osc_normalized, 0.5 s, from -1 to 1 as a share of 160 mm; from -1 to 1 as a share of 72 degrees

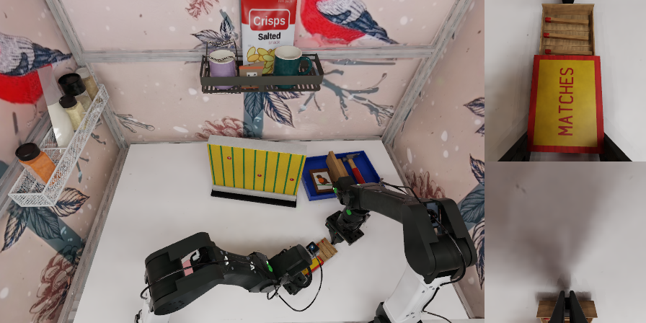R 273 -240 19, -9 12 -99, -84 -54 1, 6. L 184 -102 15, 34 -50 -80, -84 -55 -2, 64. Camera -121 64 888, 65 0 -76, -2 -100 -1

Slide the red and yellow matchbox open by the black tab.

[0.003, -0.005, 0.000, -0.002, 0.000, -0.001, 0.50, -0.001, 0.001, 0.000, -0.001, 0.000, 0.000, -0.20]
